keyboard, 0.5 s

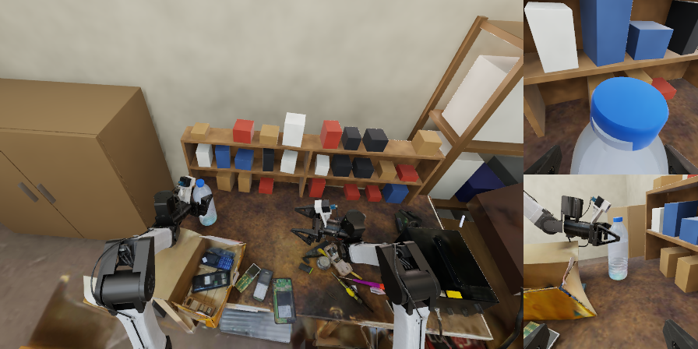R 142 718 483, -98 -4 22, 21 10 97, 94. L -211 727 601, 43 24 87, 90 -6 -42, 83. Camera 881, 2 72 70, 100 -3 0

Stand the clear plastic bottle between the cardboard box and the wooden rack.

-
